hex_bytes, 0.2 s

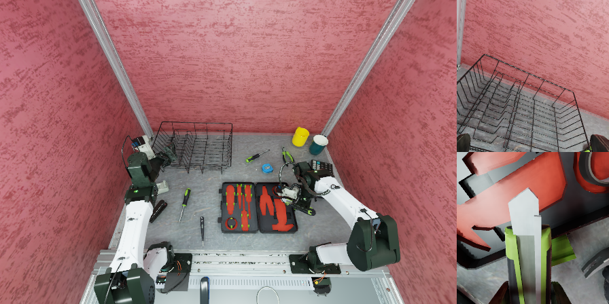R 325 806 332, 4 100 0, 45 -2 89, 34. L -269 587 483, 5 21 98, 90 -43 5, 99. Camera 898, 1 78 62, 100 -1 0

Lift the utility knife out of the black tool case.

72080B7FE80380C760FFF800800800800800800000
